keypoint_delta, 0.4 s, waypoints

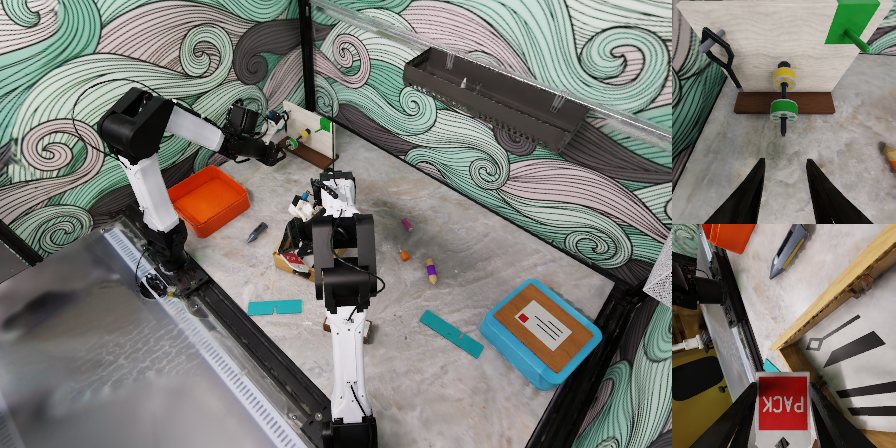R -111 735 524, -65 75 -9, 71 65 29, 55. L -182 735 896, 47 64 61, 79 1 -61, 45. Camera 821, 0 77 64, 100 0 0

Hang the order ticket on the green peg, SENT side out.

R522484507484475536462476496 L487493430515489501493470528
